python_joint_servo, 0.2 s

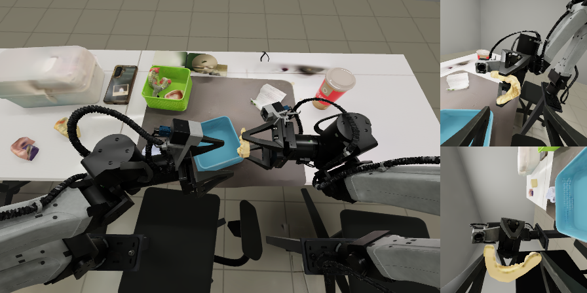R joints 23 91 21 70 -64 94, 226 -46 176, 4 100 0, -6 1 -100, 72. L joints -44 74 19 50 33 -11, 190 3 187, 23 -97 -7, -94 -24 23, 72. Camera 59 8 546, 40 0 -92, 2 -100 1
right.servo_j([0.407, 1.585, 0.370, 1.227, -1.117, 1.636])
right.gripper.move(0.072)
left.servo_j([-0.761, 1.287, 0.324, 0.877, 0.581, -0.185])
left.gripper.move(0.072)

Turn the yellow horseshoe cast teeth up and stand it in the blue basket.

right.gripper.move(0.067)
left.servo_j([-0.771, 1.316, 0.336, 0.903, 0.572, -0.193])
